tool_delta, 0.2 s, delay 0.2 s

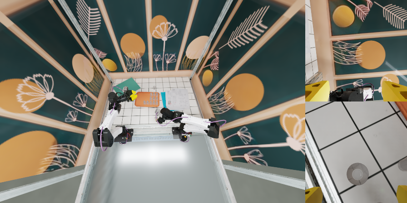R 44 829 292, -58 77 28, 43 0 90, 70. L -165 624 428, 93 -3 36, 0 -100 -8, 51. Camera 946, -2 87 49, 100 2 0

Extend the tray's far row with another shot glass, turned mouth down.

R495499512500495500476 L500500500500500500501
